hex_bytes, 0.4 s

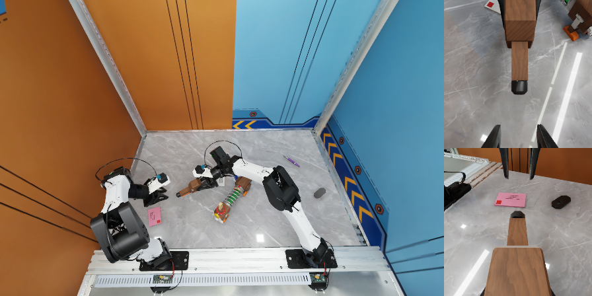R -132 802 412, -83 41 -39, -41 4 91, 38. L -270 768 353, 62 75 24, 40 -4 -92, 34. Camera 892, -1 78 63, 100 2 0

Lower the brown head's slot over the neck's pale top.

84982F9627CF84E742FFF7F07E58E48227F580B914
